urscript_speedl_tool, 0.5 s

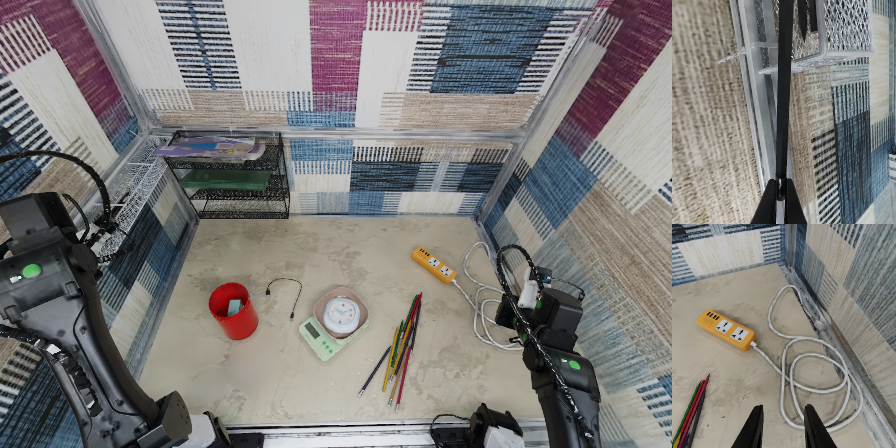R 442 636 339, 26 55 79, 95 0 -32, 28. L -486 448 269, -75 62 25, 60 79 -13, 5. Camera 872, 2 74 67, 100 -2 0

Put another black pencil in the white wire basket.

speedl(in_tool([0.000, 0.000, 0.000, 0.00, 0.00, 0.00]), a=5) # right
rq_move(174) # right
speedl(in_tool([-0.017, -0.018, 0.038, 0.00, 0.00, 0.00]), a=5) # left
rq_move(255) # left
